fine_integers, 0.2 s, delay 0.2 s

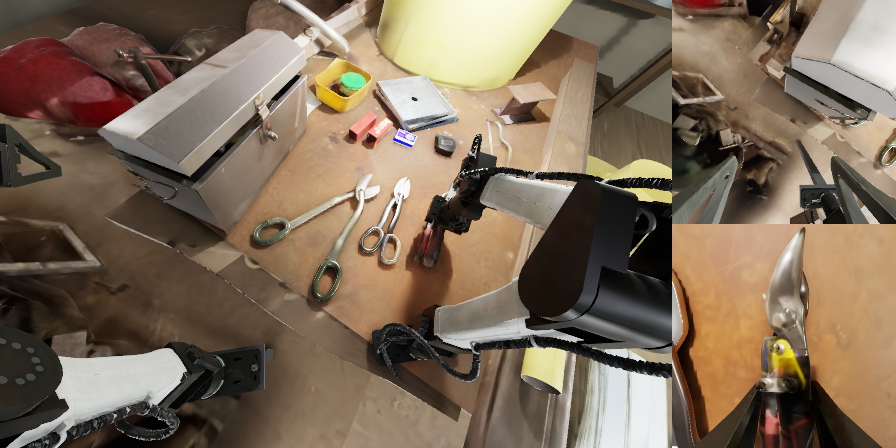R 285 -365 31, 21 -17 -96, -53 -85 3, 49. L 281 387 304, 46 -2 -89, -2 -100 1, 94. Camera 34 15 574, 44 -15 -89, -13 -99 10
28543,-36500,3084,28962,-8250,3782,4914,28115,38732,30412,30359,-243,7415,9400

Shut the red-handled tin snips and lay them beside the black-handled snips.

29554,-36444,1454,29330,-8462,4261,667,28113,38710,30431,30351,-245,7423,9400
